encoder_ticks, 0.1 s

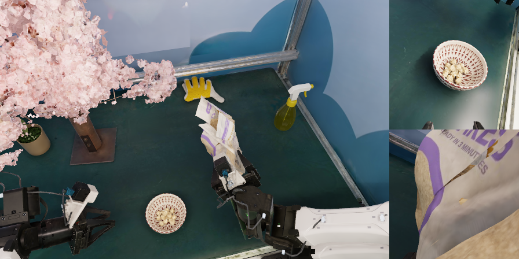R joints 60 56 11 32 58 -15, 250 -162 172, 99 1 -12, 6 -90 42, 67. L joints 0 53 29 -43 58 42, 173 164 138, 21 -85 -49, -86 -40 32, 34. Camera -98 11 807, 59 -14 -80, -22 -98 1
2727,2681,2178,2416,2713,1874,67,2046,2647,2382,1556,2705,2523,34

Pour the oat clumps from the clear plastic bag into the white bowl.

2775,2651,2178,2373,2790,1741,25,2046,2647,2382,1556,2705,2523,34
